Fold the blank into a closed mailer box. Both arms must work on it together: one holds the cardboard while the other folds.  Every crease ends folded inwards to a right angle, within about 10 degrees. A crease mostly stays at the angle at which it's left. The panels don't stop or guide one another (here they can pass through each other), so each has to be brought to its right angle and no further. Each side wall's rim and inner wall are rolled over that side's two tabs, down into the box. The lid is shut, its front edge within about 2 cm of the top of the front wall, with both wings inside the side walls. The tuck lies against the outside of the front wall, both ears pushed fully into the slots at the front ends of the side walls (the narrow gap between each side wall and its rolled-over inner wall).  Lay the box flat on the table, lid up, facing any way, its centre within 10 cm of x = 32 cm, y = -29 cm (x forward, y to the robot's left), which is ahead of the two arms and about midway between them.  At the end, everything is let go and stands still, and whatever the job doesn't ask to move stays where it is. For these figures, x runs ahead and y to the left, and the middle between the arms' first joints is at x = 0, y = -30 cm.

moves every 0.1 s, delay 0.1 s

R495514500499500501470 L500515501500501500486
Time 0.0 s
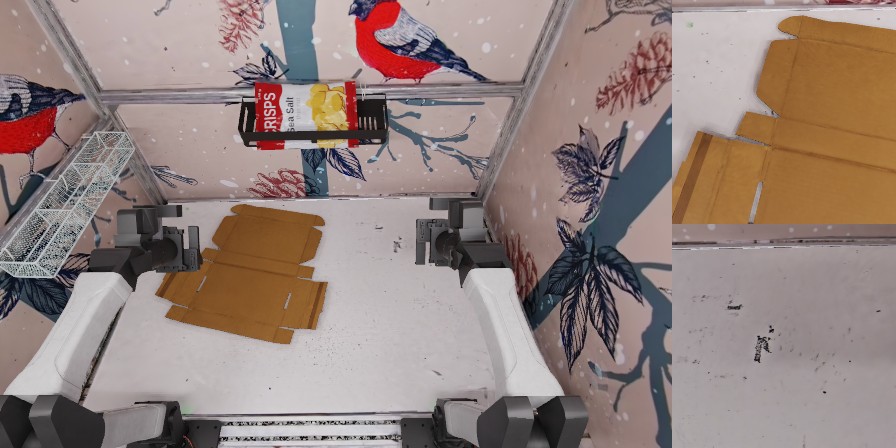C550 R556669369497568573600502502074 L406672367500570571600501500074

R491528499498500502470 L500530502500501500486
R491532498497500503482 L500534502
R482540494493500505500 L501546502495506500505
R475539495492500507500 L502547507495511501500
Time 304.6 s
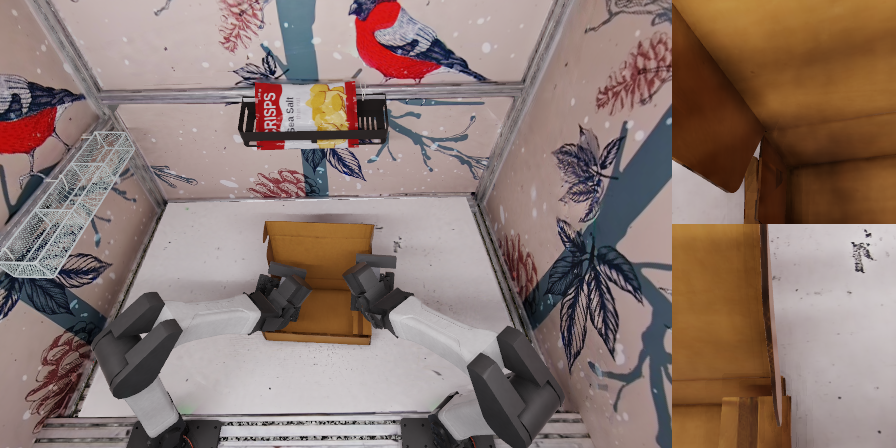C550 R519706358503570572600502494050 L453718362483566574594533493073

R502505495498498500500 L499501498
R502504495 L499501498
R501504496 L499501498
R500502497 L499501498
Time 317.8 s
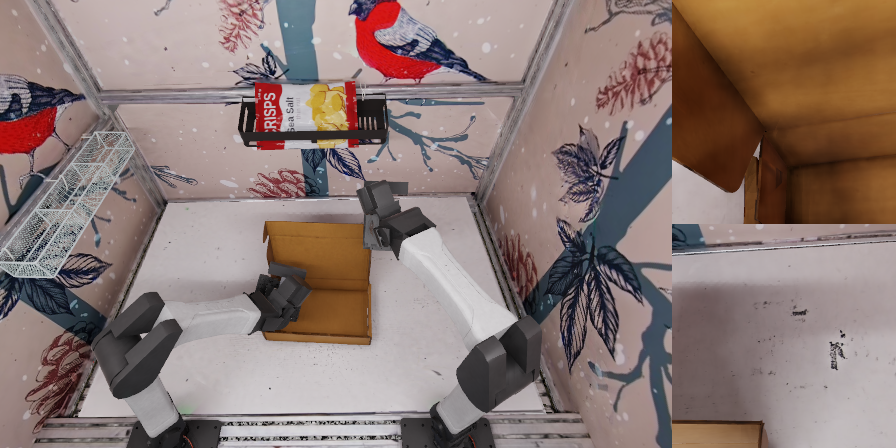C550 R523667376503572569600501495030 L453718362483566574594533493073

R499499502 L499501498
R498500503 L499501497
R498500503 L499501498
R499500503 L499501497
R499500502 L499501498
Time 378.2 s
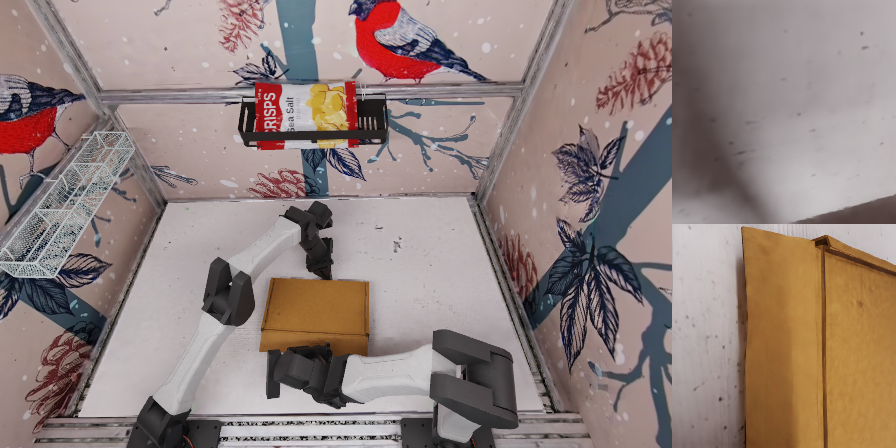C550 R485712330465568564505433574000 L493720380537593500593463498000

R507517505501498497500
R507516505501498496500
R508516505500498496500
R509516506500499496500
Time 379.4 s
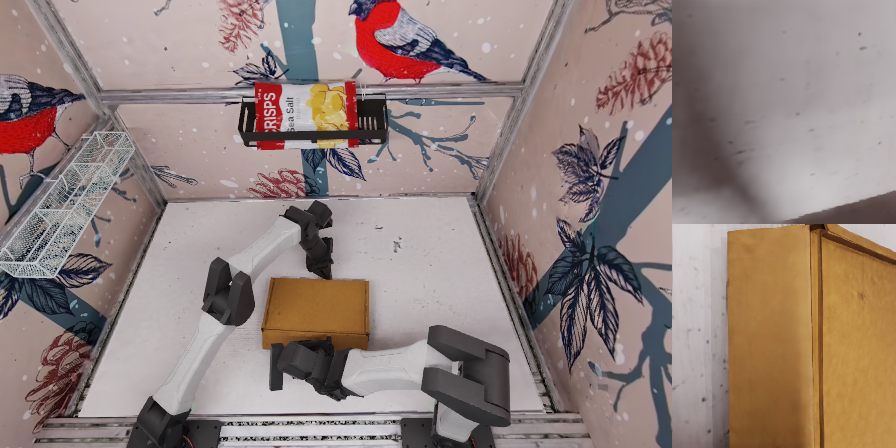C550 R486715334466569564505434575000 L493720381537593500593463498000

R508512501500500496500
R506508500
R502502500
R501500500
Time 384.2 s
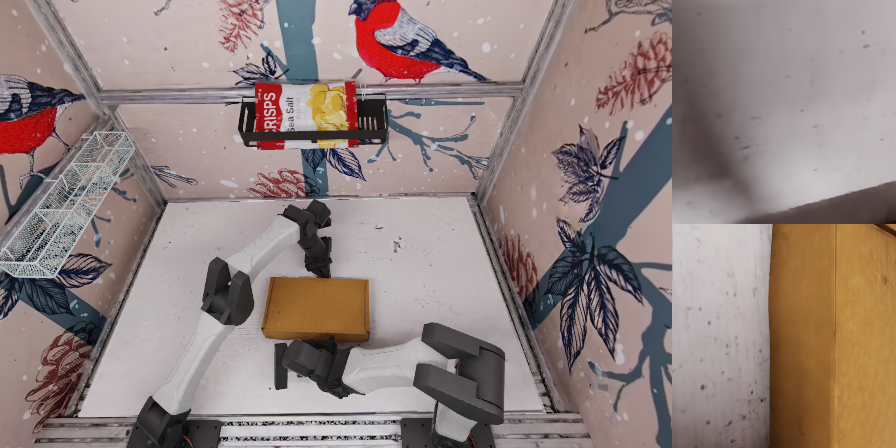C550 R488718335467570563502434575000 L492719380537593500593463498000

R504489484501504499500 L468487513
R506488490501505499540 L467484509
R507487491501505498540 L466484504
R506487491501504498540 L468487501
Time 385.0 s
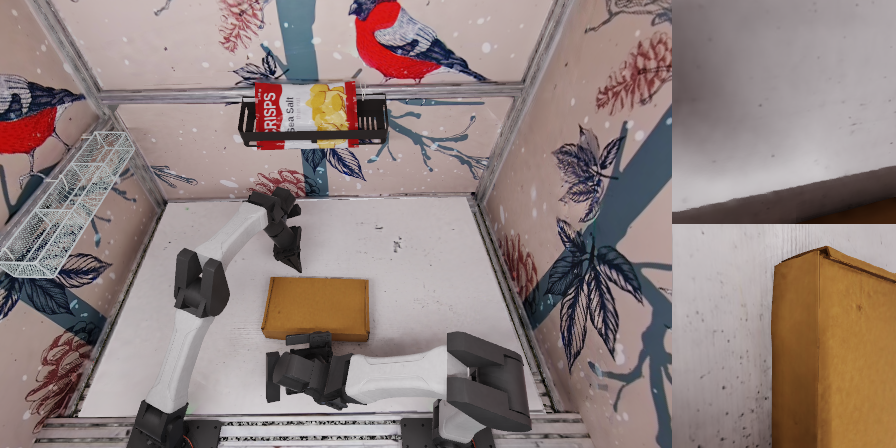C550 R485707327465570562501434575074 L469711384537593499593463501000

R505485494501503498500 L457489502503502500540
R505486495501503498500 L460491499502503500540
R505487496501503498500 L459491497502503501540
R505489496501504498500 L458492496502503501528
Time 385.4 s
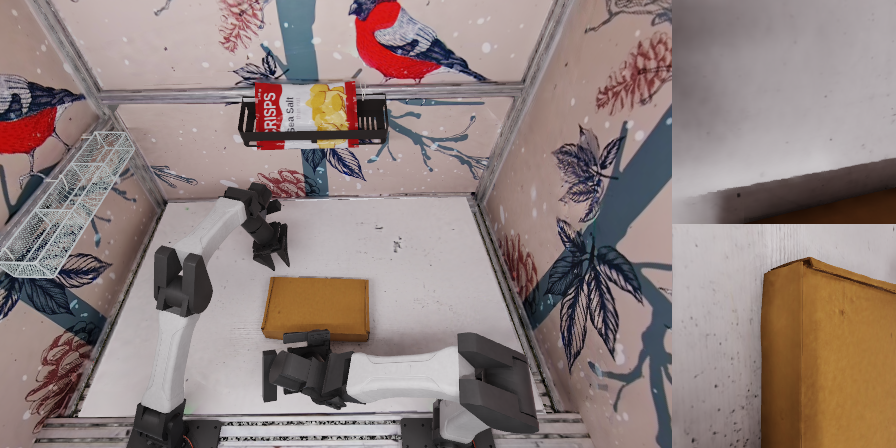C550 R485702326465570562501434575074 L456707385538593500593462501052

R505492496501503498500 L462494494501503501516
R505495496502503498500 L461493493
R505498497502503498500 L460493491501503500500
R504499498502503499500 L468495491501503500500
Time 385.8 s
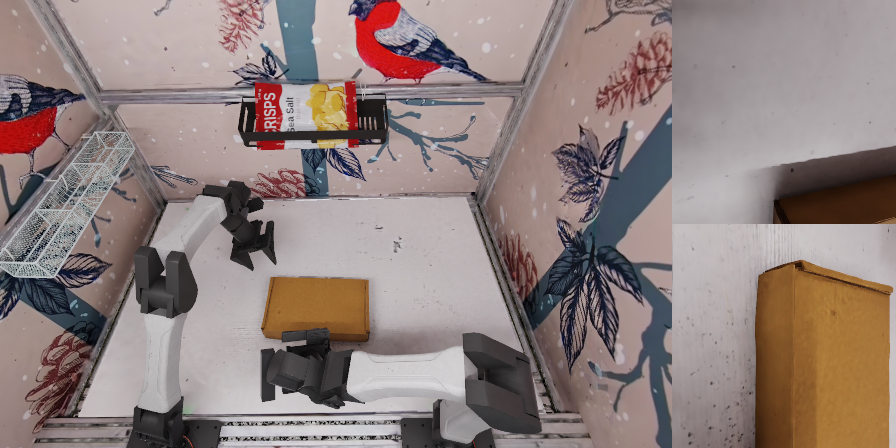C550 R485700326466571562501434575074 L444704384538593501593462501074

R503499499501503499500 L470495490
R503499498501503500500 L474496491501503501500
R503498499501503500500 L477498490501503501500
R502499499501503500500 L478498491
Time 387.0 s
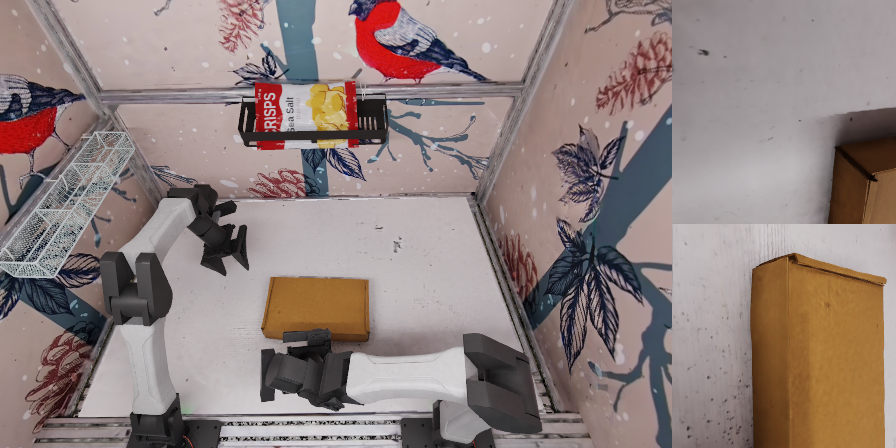C550 R486699325468570564503433574074 L428700377538593500593462500074

R500502500 L493501497
R500502500 L495502499
R500502500 L496503499
R500502500 L496503499
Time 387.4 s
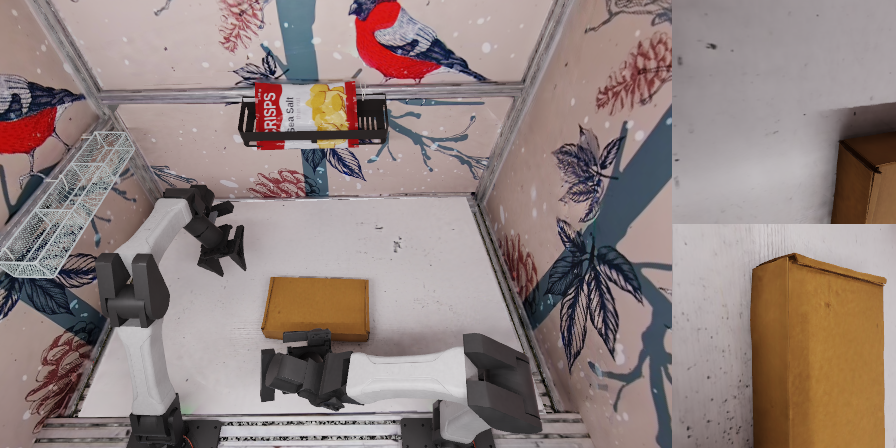C550 R486699325468570564503433574074 L427699376538593501593462499074

R500502500 L496503499
R500502500 L497503500
L497502501
L498501501
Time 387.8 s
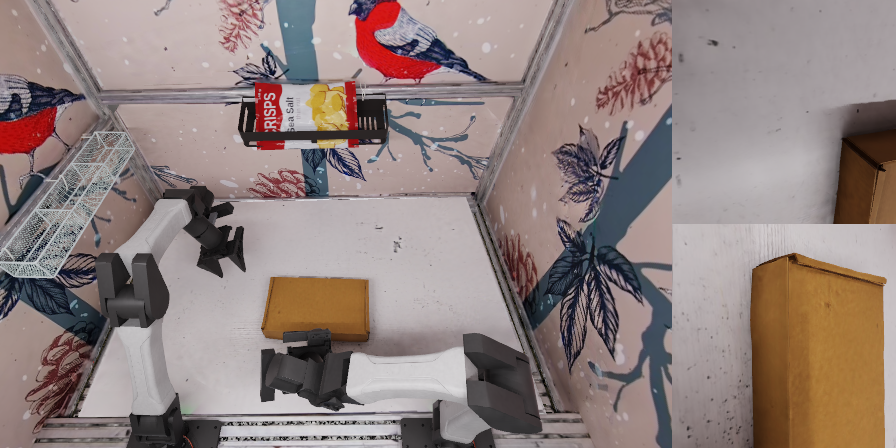C550 R486699325468570564503433574074 L426699375538593500593462499074

hold
hold
L499500502
L499500502
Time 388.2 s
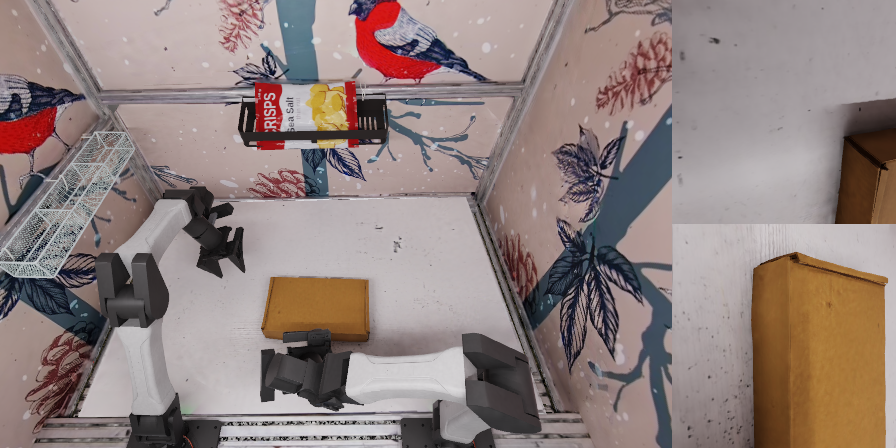C550 R486699325468570564503433574074 L426700375538593500593462499074

L499500502
L499500502
L499501502
L499501502
L499501502
L499501502
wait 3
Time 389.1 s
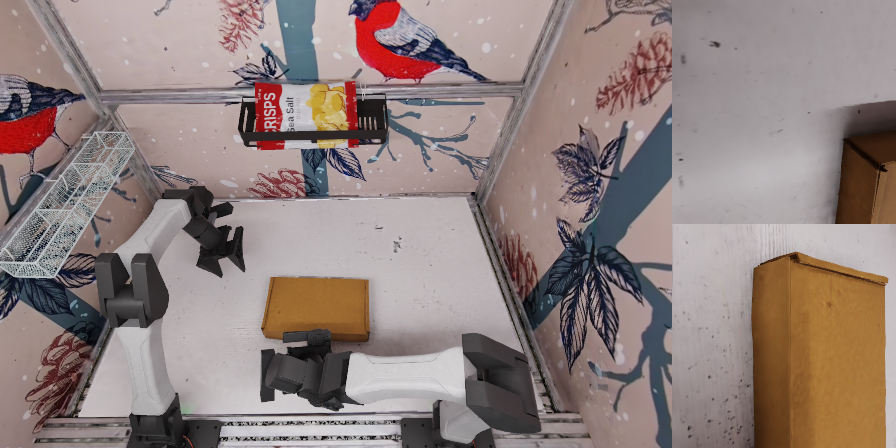C550 R486699325468570564503433574074 L426700375538593501593462498074

hold
hold
hold
hold
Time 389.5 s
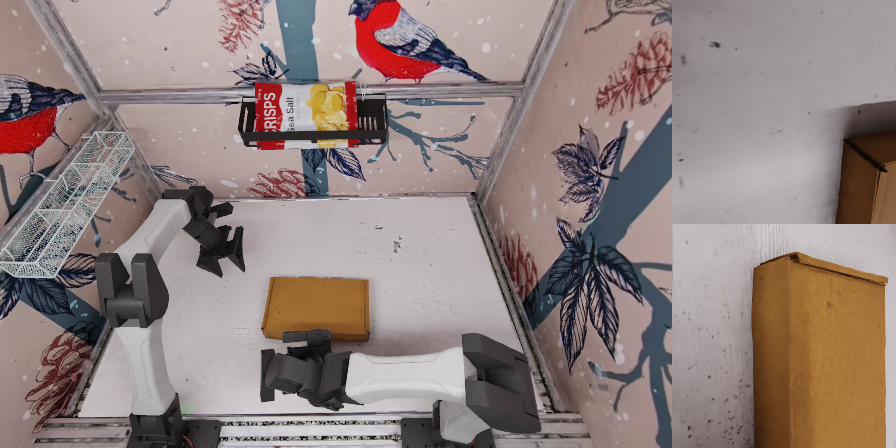C550 R486699325468570564503433574074 L426700375538593501593462498074

hold
hold
hold
hold
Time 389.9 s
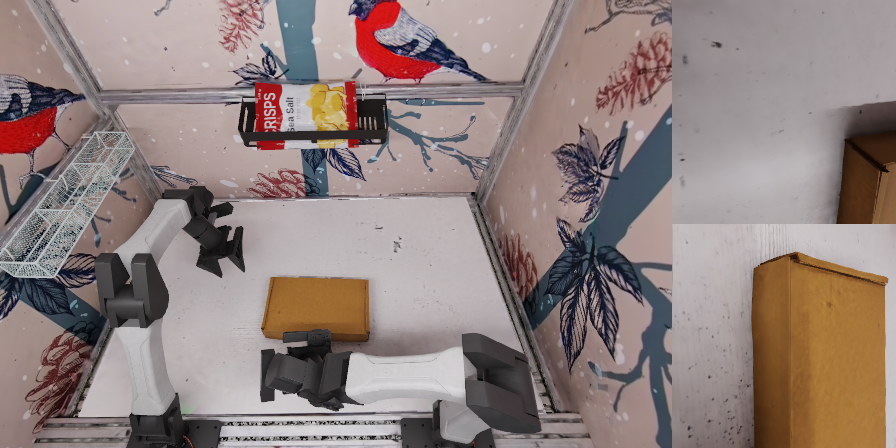C550 R486699325468570564503433574074 L426700376538593501593463498074

hold
hold
hold
hold
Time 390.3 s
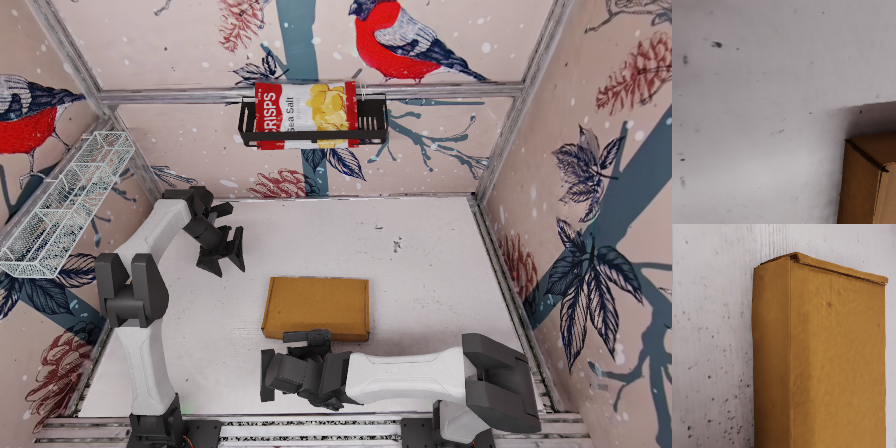C550 R486699325468570564503433574074 L426700376537593501593463498074

done
